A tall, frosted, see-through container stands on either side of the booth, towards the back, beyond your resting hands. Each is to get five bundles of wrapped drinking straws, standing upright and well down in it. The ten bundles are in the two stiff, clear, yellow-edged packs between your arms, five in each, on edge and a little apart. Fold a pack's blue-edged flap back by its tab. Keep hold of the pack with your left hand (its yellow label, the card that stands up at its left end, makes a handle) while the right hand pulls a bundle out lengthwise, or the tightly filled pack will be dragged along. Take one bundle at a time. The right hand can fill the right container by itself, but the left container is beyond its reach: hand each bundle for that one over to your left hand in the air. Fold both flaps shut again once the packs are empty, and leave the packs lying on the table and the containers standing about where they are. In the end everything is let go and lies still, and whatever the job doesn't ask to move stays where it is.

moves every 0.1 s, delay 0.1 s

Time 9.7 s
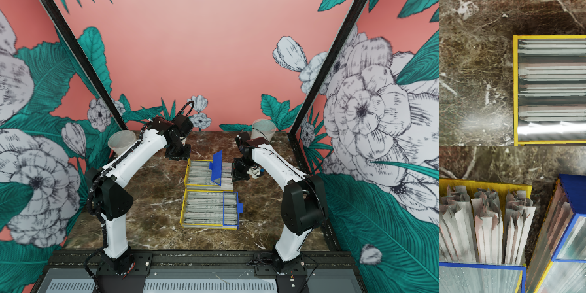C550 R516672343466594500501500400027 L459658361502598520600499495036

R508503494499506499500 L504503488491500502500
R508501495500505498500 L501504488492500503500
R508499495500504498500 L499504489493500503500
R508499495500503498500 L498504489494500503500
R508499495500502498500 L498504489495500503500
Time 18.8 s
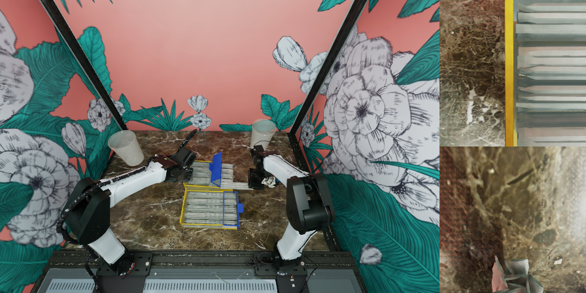C550 R543691340486599500492499400009 L459682353501591541600501494005

R534498497501497501500 L501500503
R535499496501497501500 L501500502
R535499496501497501500 L502500502
R534497498502497501500 L502500501
R534495501503496501500 L502501501
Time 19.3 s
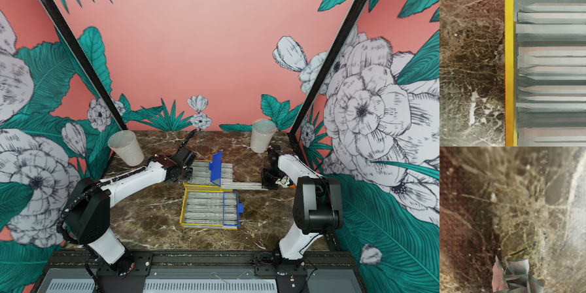C550 R557690340487599500491499400009 L458682353500591541600502495005

R523497502503496502500 L503501501
R512499503502497502500 L503501501
R503499506503497502500 L503501501
R500499507503498502500 L503501501
R501485509507498503500 L503501500500501499540
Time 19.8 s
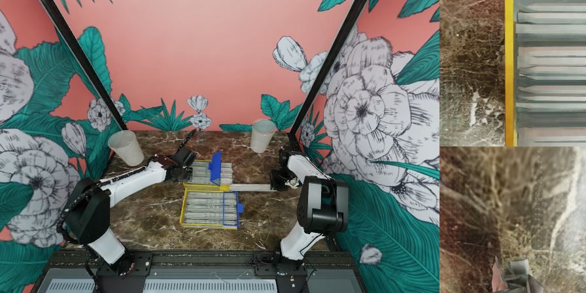C550 R566690338488599499493498400009 L458682353500591541600502496005

R503470510510498504500 L503501500500501499540
R503465510512499504500 L502502498498502500524
R500456517515499504500 L499480488496497495500
R496455522517498505500 L498457481496493490500
R493453528518497506500 L493445483495488484500
